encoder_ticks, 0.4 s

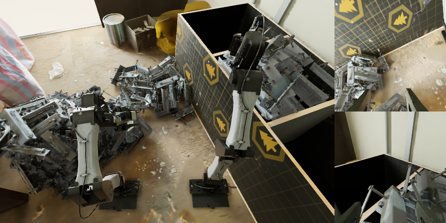R joints -7 99 142 -46 19 1, 423 -335 578, 90 -43 -5, -43 -90 0, 73. L joints 10 68 82 -85 64 98, 217 117 339, 30 -86 -41, -90 -11 -42, 47. Camera -166 0 964, 56 -2 -83, -2 -100 1
1973,3174,3666,1524,2262,2059,73,2167,2825,2979,1076,2779,3159,47

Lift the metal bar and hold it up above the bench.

1974,3182,3684,1515,2262,2060,74,2167,2825,2979,1076,2779,3159,47
